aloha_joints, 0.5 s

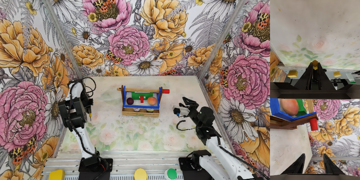R joints 5 46 23 13 -13 -77, 316 -240 222, 94 30 -18, 24 -19 95, 49. L joints 17 119 100 -86 2 2, 324 394 86, -25 -12 -96, 26 -96 5, 13. Camera -126 71 889, 63 -1 -78, -1 -100 0
[0.294, 2.082, 1.741, -1.501, 0.043, 0.040, 0.14, 0.092, 0.799, 0.406, 0.223, -0.219, -1.345, 0.53]

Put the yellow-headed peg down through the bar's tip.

[0.195, 1.808, 1.709, -1.393, 0.191, 0.151, 0.00, 0.092, 0.799, 0.406, 0.223, -0.219, -1.345, 0.54]
